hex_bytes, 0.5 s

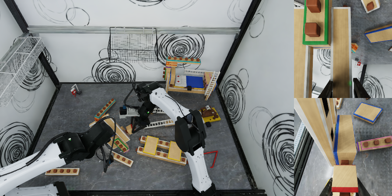R -58 744 421, -52 77 -38, -25 29 92, 31. L -194 694 363, 0 71 71, -86 36 -36, 31. Camera 897, 1 77 64, 100 -1 0

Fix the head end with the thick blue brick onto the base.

8257E28468237CA804FFF8077EE80080E8037F5FFF
